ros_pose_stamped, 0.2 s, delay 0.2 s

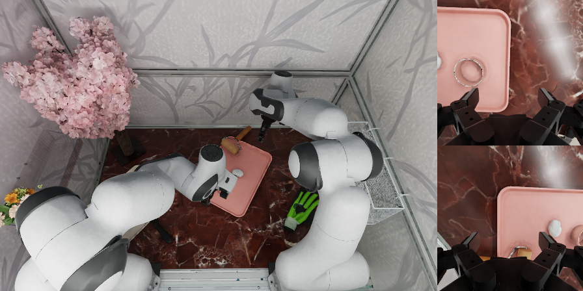R 598 -238 147, -19 9 -98, -87 45 21, 85. L 307 5 145, 0 0 -100, -88 47 0, 85. Camera -80 -2 1124, 54 -2 -84, -1 -100 1
right_pose: {position: {x: 0.5983, y: -0.2375, z: 0.1467}, orientation: {x: 0.516, y: -0.850, z: -0.090, w: 0.059}}
right_gripper: {position: 0.0849}
left_pose: {position: {x: 0.3068, y: 0.0049, z: 0.1455}, orientation: {x: 0.516, y: -0.857, z: -0.001, w: 0.001}}
left_gripper: {position: 0.0850}

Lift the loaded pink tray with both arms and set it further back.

right_pose: {position: {x: 0.6024, y: -0.2355, z: 0.1429}, orientation: {x: 0.515, y: -0.850, z: -0.092, w: 0.055}}
right_gripper: {position: 0.0846}
left_pose: {position: {x: 0.3048, y: 0.0039, z: 0.1447}, orientation: {x: 0.515, y: -0.857, z: -0.002, w: 0.002}}
